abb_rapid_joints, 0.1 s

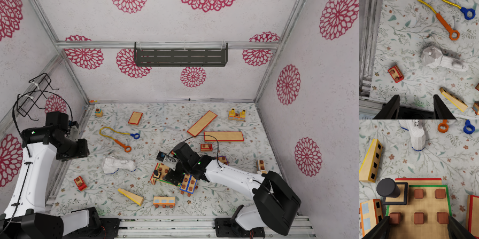R joints 48 82 48 -18 -15 -17, 210 -3 110, 21 63 -75, 95 -32 0, 77. L joints 12 71 76 -79 0 -1, 237 350 223, 29 6 -95, 20 -98 0, 45. Camera -130 -65 890, 63 1 -77, 0 -100 -1
T_ROB_R: MoveAbsJ [48.1,81.6,47.7,-17.6,-15.4,-17.4], vmax, fine, tool0;
T_ROB_R: g_MoveTo 77.1;
T_ROB_L: MoveAbsJ [11.6,71.3,76.5,-78.6,0.3,-0.7], vmax, fine, tool0;
T_ROB_L: g_MoveTo 45.5;

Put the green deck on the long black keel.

T_ROB_R: MoveAbsJ [48.1,81.7,45.9,-15.2,-15.3,-17.4], vmax, fine, tool0;
T_ROB_R: g_MoveTo 36.2;
T_ROB_L: g_MoveTo 46.0;
